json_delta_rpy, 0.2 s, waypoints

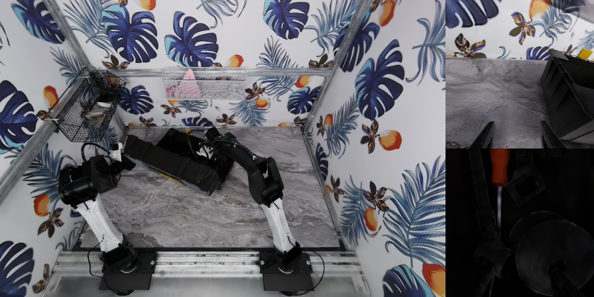R 410 -8 80, 11 27 -96, 85 -52 -5, 60. L 488 406 82, 88 -44 -19, -38 -88 27, 50. Camera -125 -60 894, 63 0 -78, 0 -100 0

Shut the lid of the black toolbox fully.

{"right": {"position": {"x": -2.4, "y": -2.0, "z": 14.2}, "rotation": {"roll": 0.0, "pitch": -1.3, "yaw": 0.5}, "grip": 0.66}, "left": {"position": {"x": 0.1, "y": -0.1, "z": 0.5}, "rotation": {"roll": 0.0, "pitch": -0.1, "yaw": 0.1}}}
